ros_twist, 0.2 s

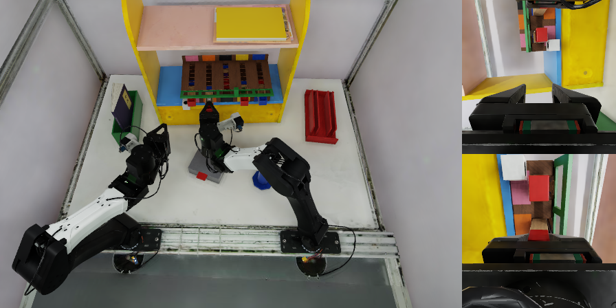R 431 50 193, 100 6 1, -1 -1 100, 24. L 304 189 223, 98 -14 -15, -14 4 -99, 35. Camera -198 -24 969, 49 -1 -87, 1 -100 1

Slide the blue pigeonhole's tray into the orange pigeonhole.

right_twist: {linear: {x: -0.101, y: -0.007, z: 0.004}, angular: {x: 0.01, y: 0.00, z: -0.01}}
right_gripper: {position: 0.019}
left_twist: {linear: {x: 0.022, y: -0.077, z: -0.024}, angular: {x: 0.01, y: 0.01, z: -0.02}}
left_gripper: {position: 0.036}
